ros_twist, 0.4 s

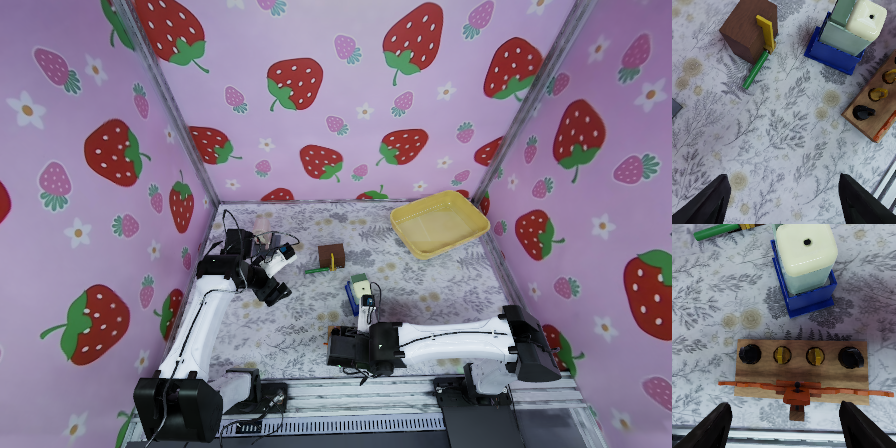R 123 0 139, 55 7 -83, -5 -99 -12, 77. L 252 224 199, 30 -43 -85, -80 -60 2, 78. Camera -128 76 911, 64 -2 -77, -3 -100 0

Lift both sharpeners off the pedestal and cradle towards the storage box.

right_twist: {linear: {x: 0.188, y: -0.053, z: -0.009}, angular: {x: -0.03, y: -0.66, z: 0.45}}
right_gripper: {position: 0.078}
left_twist: {linear: {x: 0.218, y: 0.100, z: -0.011}, angular: {x: -0.03, y: -0.02, z: 0.79}}
left_gripper: {position: 0.078}
